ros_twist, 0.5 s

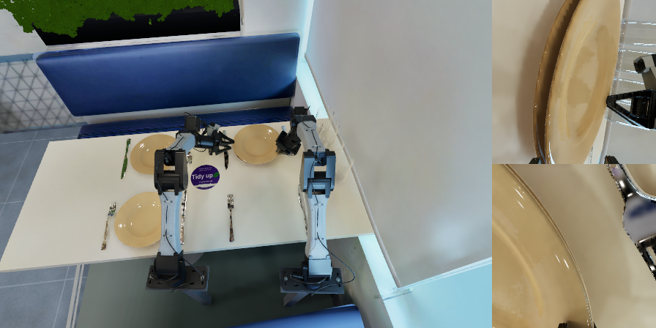R 521 -144 40, 15 40 -90, -42 -80 -43, 13. L 548 73 51, 19 -90 -40, 10 -38 92, 40. Camera -164 -29 972, 55 3 -83, 2 -100 -2

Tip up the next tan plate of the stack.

right_twist: {linear: {x: -0.001, y: 0.001, z: -0.001}, angular: {x: 0.01, y: 0.00, z: 0.01}}
right_gripper: {position: 0.000}
left_twist: {linear: {x: 0.000, y: -0.001, z: -0.001}, angular: {x: 0.00, y: 0.00, z: 0.00}}
left_gripper: {position: 0.041}
